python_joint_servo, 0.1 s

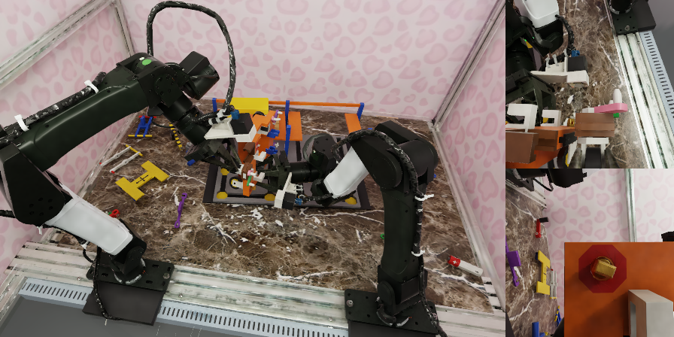R joints 33 116 42 79 -72 -81, 230 46 161, -28 96 4, 11 -1 99, 31. L joints -35 71 81 -75 37 59, 153 70 276, -12 -66 -75, -98 20 -2, 17. Camera -278 -32 746, 67 10 -74, 15 -99 0
right.servo_j([0.577, 2.019, 0.741, 1.373, -1.248, -1.415])
right.gripper.move(0.031)
left.servo_j([-0.608, 1.245, 1.414, -1.315, 0.638, 1.029])
left.gripper.move(0.017)

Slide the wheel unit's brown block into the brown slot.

right.servo_j([0.542, 2.049, 0.797, 1.382, -1.319, -1.523])
right.gripper.move(0.000)
left.gripper.move(0.000)
